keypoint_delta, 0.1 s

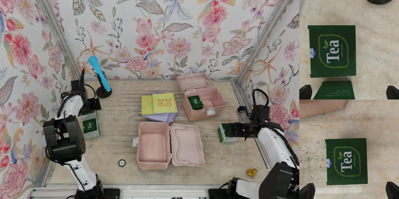R 446 762 412, 2 89 45, 100 -2 -1, 92. L -337 768 550, -6 91 40, 95 -8 31, 92. Camera 886, 0 78 63, 100 0 0

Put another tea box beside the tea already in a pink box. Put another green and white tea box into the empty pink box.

R499497498491497499500502501 L490494505482505508474488500
